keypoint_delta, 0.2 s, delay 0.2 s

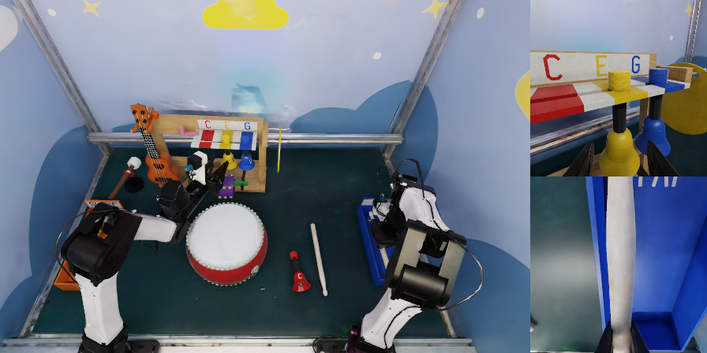R 356 810 408, -1 100 -5, 100 1 2, 15. L -134 670 611, 51 -18 84, 85 1 -52, 48. Camera 893, 1 77 64, 100 -1 0

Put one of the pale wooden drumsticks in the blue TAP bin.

R515492503518501511489500510 L500500500504500498496500502
